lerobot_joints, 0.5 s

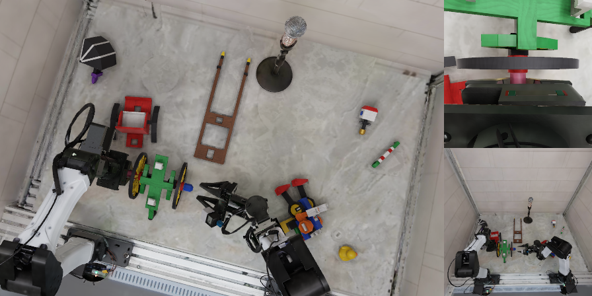R joints 40 116 30 71 -41 -44, 235 43 74, 12 97 -19, -83 -1 -55, 42. L joints 2 83 52 -58 16 -90, 235 263 79, 1 -28 -96, -100 -1 -1, 20. Camera 236 -15 1139, 13 3 -99, 24 -97 0
{"right_j1.pos": 40.4, "right_j2.pos": 115.6, "right_j3.pos": 29.6, "right_j4.pos": 71.3, "right_j5.pos": -41.3, "right_j6.pos": -44.0, "right_grip.pos": 46, "left_j1.pos": 1.6, "left_j2.pos": 83.4, "left_j3.pos": 51.8, "left_j4.pos": -57.6, "left_j5.pos": 16.3, "left_j6.pos": -89.9, "left_grip.pos": 22}

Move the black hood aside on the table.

{"right_j1.pos": 40.4, "right_j2.pos": 115.6, "right_j3.pos": 29.6, "right_j4.pos": 71.3, "right_j5.pos": -41.3, "right_j6.pos": -44.0, "right_grip.pos": 46, "left_j1.pos": 2.2, "left_j2.pos": 83.1, "left_j3.pos": 53.1, "left_j4.pos": -59.5, "left_j5.pos": 16.5, "left_j6.pos": -89.3, "left_grip.pos": 45}
